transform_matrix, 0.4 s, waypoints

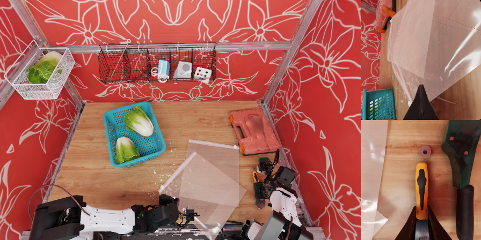R 195 -396 19, 39 0 -92, -1 -100 0, 21. L 141 -23 47, 58 -47 -66, -75 0 -66, 0. Camera -92 -48 913, 61 0 -79, -1 -100 -1
right matrix: 0.921 -0.006 0.390 0.195 -0.007 -1.000 -0.001 -0.396 0.390 -0.002 -0.921 0.019; gripper: 0.021
left matrix: -0.312 -0.750 0.583 0.141 -0.883 0.002 -0.470 -0.023 0.351 -0.662 -0.662 0.047; gripper: 0.000

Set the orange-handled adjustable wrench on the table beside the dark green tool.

right matrix: 0.920 -0.007 0.391 0.195 -0.006 -1.000 -0.002 -0.396 0.391 0.000 -0.921 0.019; gripper: 0.000
left matrix: -0.299 -0.749 0.591 0.142 -0.882 -0.020 -0.472 -0.024 0.365 -0.662 -0.654 0.050
